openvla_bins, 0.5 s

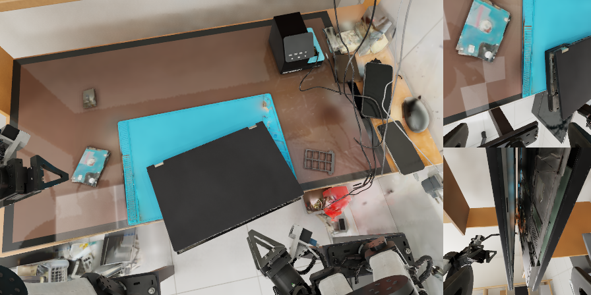R 73 215 665, -62 -69 36, 6 42 91, 93. L -367 76 593, 47 13 87, 85 -33 -41, 93. Camera 750, 0 -33 -94

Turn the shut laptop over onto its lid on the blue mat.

127 128 128 128 127 129 254 128 128 128 128 128 128 254
